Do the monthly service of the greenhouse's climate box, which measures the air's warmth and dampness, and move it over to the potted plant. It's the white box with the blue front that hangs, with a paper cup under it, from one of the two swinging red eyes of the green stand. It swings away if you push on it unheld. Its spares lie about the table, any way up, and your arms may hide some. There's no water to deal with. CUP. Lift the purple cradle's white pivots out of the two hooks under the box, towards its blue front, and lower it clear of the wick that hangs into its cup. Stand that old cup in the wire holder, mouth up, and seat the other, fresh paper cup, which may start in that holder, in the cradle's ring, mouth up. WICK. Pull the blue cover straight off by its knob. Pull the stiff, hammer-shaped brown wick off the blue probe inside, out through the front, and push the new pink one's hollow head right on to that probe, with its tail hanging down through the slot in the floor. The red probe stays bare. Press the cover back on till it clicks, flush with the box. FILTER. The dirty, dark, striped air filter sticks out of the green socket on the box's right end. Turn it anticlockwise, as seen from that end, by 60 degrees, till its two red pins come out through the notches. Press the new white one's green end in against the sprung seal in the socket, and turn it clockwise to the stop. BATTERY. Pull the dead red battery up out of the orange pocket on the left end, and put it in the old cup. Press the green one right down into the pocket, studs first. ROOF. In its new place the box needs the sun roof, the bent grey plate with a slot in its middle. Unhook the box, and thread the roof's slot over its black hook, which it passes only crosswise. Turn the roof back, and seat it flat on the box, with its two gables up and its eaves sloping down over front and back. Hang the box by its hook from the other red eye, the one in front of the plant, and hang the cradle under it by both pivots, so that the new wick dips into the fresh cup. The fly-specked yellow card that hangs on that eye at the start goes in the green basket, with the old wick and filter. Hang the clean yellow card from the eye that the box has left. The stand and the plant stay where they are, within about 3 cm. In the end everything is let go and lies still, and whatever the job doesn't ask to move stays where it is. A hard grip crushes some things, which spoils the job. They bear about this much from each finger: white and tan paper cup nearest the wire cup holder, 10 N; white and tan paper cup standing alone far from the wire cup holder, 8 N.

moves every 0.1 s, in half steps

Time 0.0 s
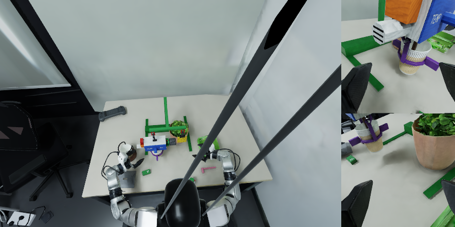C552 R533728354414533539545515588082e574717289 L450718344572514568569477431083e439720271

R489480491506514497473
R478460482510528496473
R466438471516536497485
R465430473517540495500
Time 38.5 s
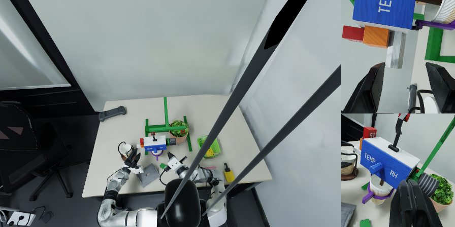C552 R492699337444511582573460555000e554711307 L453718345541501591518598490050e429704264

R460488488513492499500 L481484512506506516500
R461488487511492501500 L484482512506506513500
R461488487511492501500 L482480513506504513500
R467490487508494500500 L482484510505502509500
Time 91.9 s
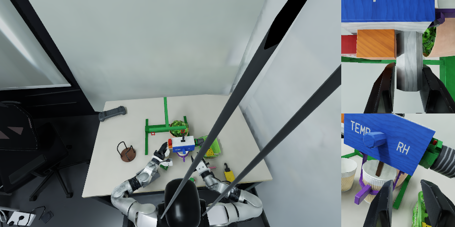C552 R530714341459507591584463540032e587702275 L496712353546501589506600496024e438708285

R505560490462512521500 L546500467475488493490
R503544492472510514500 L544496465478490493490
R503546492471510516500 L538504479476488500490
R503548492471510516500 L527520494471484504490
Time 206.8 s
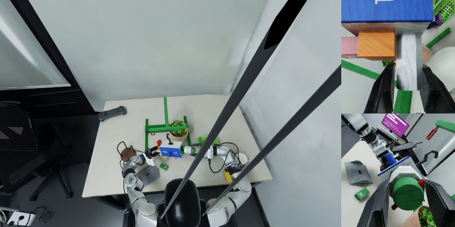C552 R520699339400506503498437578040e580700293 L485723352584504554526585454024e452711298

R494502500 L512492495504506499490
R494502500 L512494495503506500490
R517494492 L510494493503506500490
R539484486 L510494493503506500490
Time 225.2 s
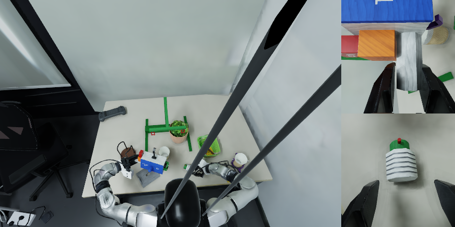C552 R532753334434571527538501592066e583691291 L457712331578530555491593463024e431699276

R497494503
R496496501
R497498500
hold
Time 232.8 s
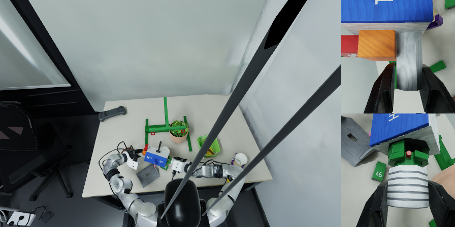C552 R499727335433555549523452585040e571687304 L458723344569551551476583450024e441700293

R489498502
R487496504
R484496503
R484496503
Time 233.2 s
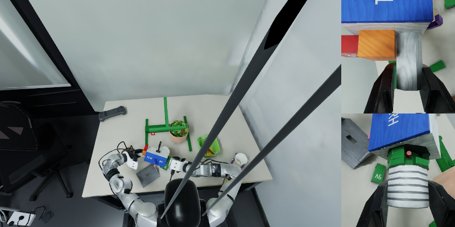C552 R497727335434556550523452585040e570687305 L458723344569551551476583450024e441700293

R490496501
R492496500
R493496498 L504500502
R493496498 L504500502
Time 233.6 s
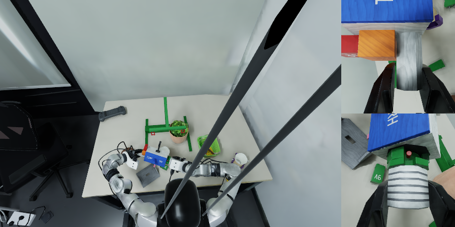C552 R497727336434556550524452585040e569687306 L458723344569551552476583450024e441700293

R493496498
R494496497
R496496498
R496496498
R494496497484496506490
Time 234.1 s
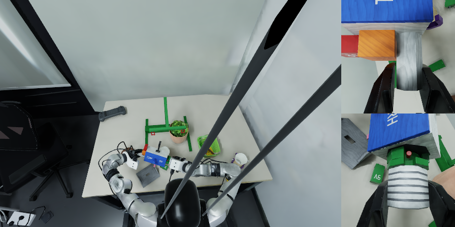C552 R497727336434556550524453585040e569687306 L458723344569551552477583450024e441700293

R494498497470494511490
R493496495460494515490
R493496495460494515490
R495496494457494515490 L504498499
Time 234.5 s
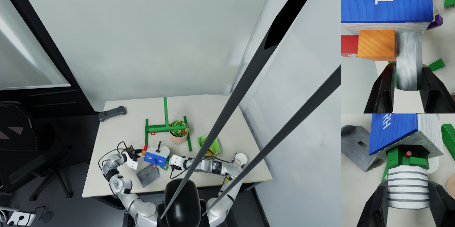C552 R497728335429562535523474594040e570687305 L458723344569551552476583449024e441700293

R495496494457492515490 L504498499
R496494496457494515490 L503496500
R496492498460494515490 L504496502
R496494498458494513490 L503498500
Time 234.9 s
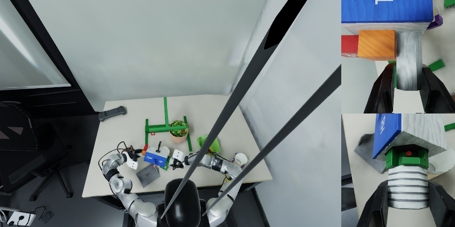C552 R496728334424563515521501598040e570687305 L458723344569551552476583450024e441700293

R496494498458494513490
R497494500458496513490
R497494497458496513490 L503498500
R497494497457496512490 L503498500
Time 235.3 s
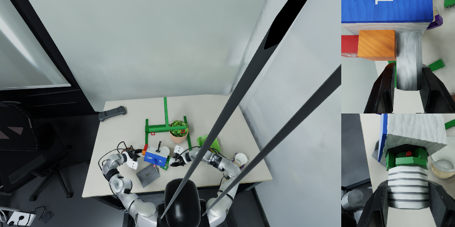C552 R496728333419559497517527595040e567688307 L458723344569551552476583449024e441700293

R499496499457494512490 L504498499
R497496500457496512490 L504498499
R499496501458496513490 L503498500
R500496503473498509490 L504498499
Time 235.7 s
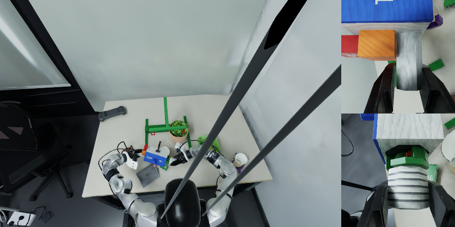C552 R495728332415550481511551586040e563689309 L458723344568551552477583449024e441700293

R501496504487500504490 L504498499
L507496499
L507496499
R500498497 L507496499
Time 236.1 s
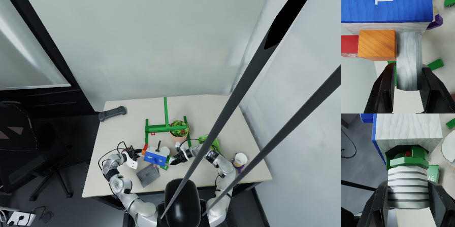C552 R495727333415549480510553584040e562689310 L458723344568552552477582448024e441700293

R499498496 L506496497
R497498497 L506496497
R497498497 L506496497
R503496494500504500490 L507496499
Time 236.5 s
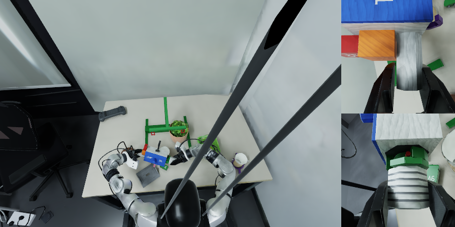C552 R495727333415549480510553584040e562689310 L458723344568552552477582448024e440700293

R508494490503508500490 L507496499
R509494492503510500490 L504496499
R506496495501506501490
R503498497
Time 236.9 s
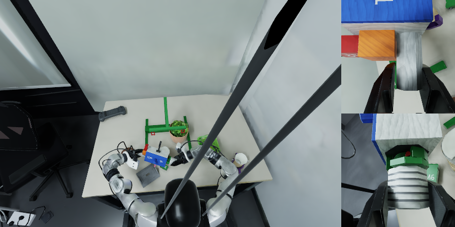C552 R496727332415549483513551585040e565689308 L459722344570550552476584451024e441700293

R503498500499502501514
R503498500497502500513
R503498500497502500511
R503500500 L496502501
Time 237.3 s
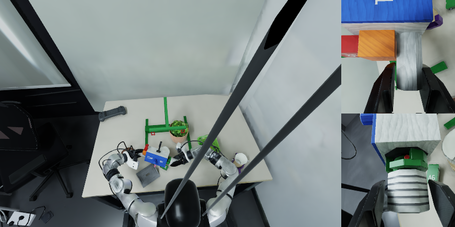C552 R496727331414549484513552585051e565689308 L459722344570550551476584451024e441700293

R503502500 L496502501
L497502500
hold
hold
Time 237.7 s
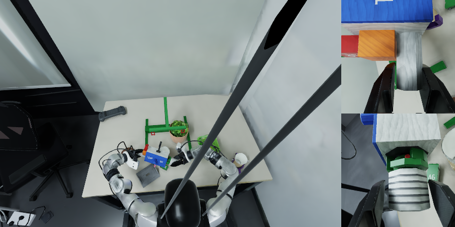C552 R496727331414549484513552584051e565688308 L459723344570550551476584451024e441700293

hold
hold
R525482507
R549464510501500499500
R556460511
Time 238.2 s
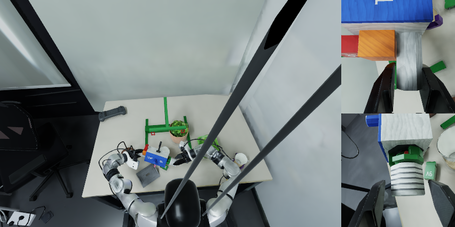C552 R502723333414549484514552584051e568686307 L459723344570551551476583451024e440700292

R542452511512500492500 L511494498504504507490
R530440513522502488500 L523490495508510517490
R526438514525504486500 L530490492507514523490e467510452
R523436517525506491500 L541488498511514525490
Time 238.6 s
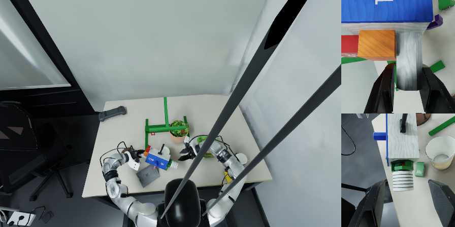C552 R507712336417555492519541589051e571679303 L462722342568555549466582454024e436701287

R523436522524510494500 L546478507516514521490
R523438525526512496500 L538484506514512522490
R528456540526518498500 L549484515517512522490
R531472555525524501500 L560482524523514522490
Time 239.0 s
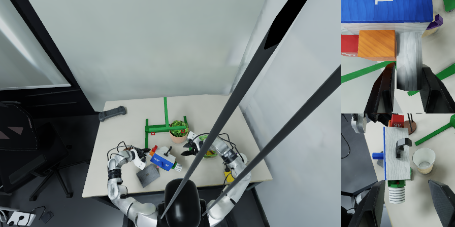C552 R512702341418556507527527592051e573674301 L470721344565559548453581464024e436702287

R524484548521520502500 L550482522520512517490
R513492529511512501500 L553484522519512515490
R505498512 L558486526518512514490
R503500506e501510504 L568486528519516512490
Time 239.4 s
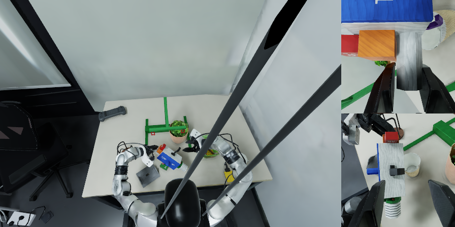C552 R514701345418555516533522592051e574674300 L481719347565559548444580478024e440702291

R503500506e501510504 L570494523521516514490
R501500504 L571502519522518515490
L562500514519514512490
L560494524525516510490
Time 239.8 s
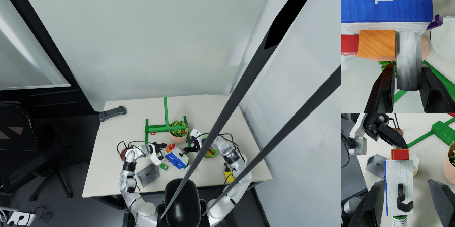C552 R514701346418555517534521592051e574675300 L492719350566558548437577493024e445703296

L561488531529518509490
L546490524522514507490
L531494528519512507490
L528490531518512505490
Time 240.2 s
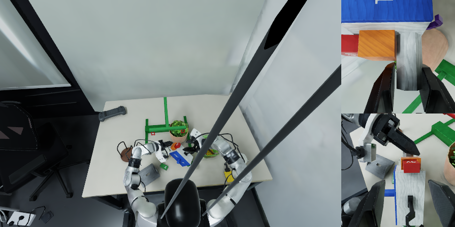C552 R514701346418555517533521592051e574676300 L500718354569553549435576509024e450702301

L535488533520514504490
L519496524514508506490
R501504510504502502500 L509500513507504505490
R503508519510504502500 L503498506
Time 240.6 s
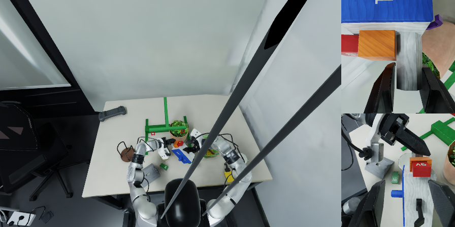C552 R515702347418555518534521592051e574676300 L503718358570552548434573517024e454698304

R502508523514506504500 L503496503
R502504520512506505500 L503494503
R502500517511506503500 L503494503
R503500519511506503500 L504494502
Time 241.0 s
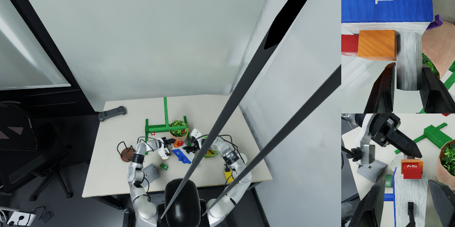C552 R515703350418552524537516592051e574678300 L503718358570552548434573517024e454698304

R505500517510506502500 L504494502
R505500514510504502500 L501494501
R504498510507504502500 L501496501
R503496506
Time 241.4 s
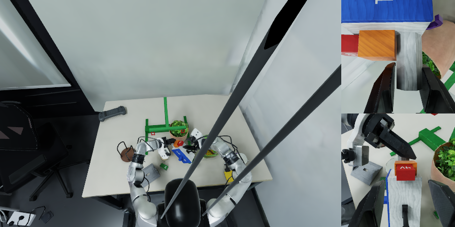C552 R515704352419551528539512591051e575679300 L503717358570552549434573518024e454698304

R503494503
R504496502
R504496502
R503496503
